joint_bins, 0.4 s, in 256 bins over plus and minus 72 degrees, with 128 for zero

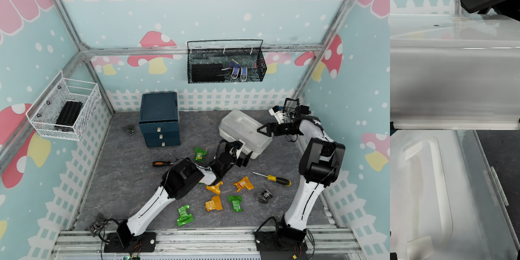R joints -17 122 99 -48 -52 -28, 487 -320 129, 43 68 -60, 47 -73 -49, 91. L joints -54 148 89 57 -8 -1, 414 -211 65, 70 -71 -4, -71 -71 1, 92. Camera -119 45 883, 63 0 -78, -1 -100 0

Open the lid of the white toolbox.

127 128 128 129 128 128 253 128 128 128 128 128 128 255
